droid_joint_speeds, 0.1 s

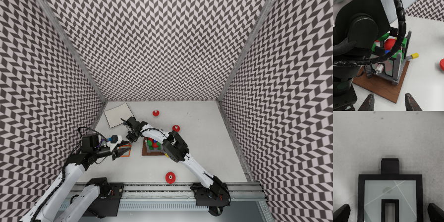R joints 54 150 129 -37 -2 -4, 359 208 24, 27 46 -85, 85 -53 -1, 92. L joints 4 47 26 -26 61 44, 202 172 184, 39 -86 -35, -91 -41 1, 35. Camera -45 -55 799, 63 1 -77, 0 -100 -1

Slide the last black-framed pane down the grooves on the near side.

[0.01, 0.02, -0.03, 0.02, 0.09, -0.06, 0.00, 0.00, 0.00, 0.00, 0.00, 0.00, 0.00, 0.61]
